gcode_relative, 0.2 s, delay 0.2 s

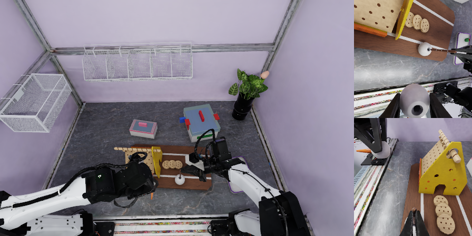R 202 -91 139, 1 94 -33, 100 0 1, 5. L 130 36 176, 33 -42 -84, 12 -87 48, 37. Camera -118 -63 881, 64 -1 -77, -2 -100 -1

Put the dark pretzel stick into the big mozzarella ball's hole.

T1 G91 G1 X0.0 Y-0.1 Z0.4 A0.0 B0.0 C0.0 S0.0
T2 G91 G1 X0.0 Y0.0 Z0.0 A0.0 B0.0 C0.0 S0.0
